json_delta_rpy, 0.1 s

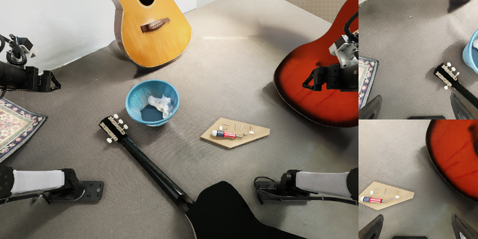R 275 -442 321, 49 0 -87, -1 -100 0, 92. L 276 440 308, 45 -2 -89, -3 -100 1, 92. Camera -83 3 731, 49 0 -87, 0 -100 0

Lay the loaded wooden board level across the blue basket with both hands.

{"right": {"position": {"x": -0.1, "y": 0.7, "z": -1.3}, "rotation": {"roll": 0.0, "pitch": -0.1, "yaw": 0.8}}, "left": {"position": {"x": -0.9, "y": -6.7, "z": -1.1}, "rotation": {"roll": 0.0, "pitch": -0.1, "yaw": -0.4}}}
